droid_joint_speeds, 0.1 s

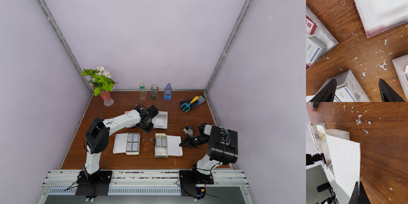R joints -17 94 38 -56 -47 -27, 187 -241 51, -1 77 -64, -2 -64 -76, 1. L joints -49 117 95 -62 -8 -21, 293 10 94, 18 0 -98, -45 -89 -9, 64. Camera -120 -47 889, 64 0 -77, 0 -100 0

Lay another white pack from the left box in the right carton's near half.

[0.00, 0.00, 0.00, 0.00, 0.00, 0.00, 1.00, 0.29, -0.02, -0.06, 0.04, 0.03, -0.46, 0.29]
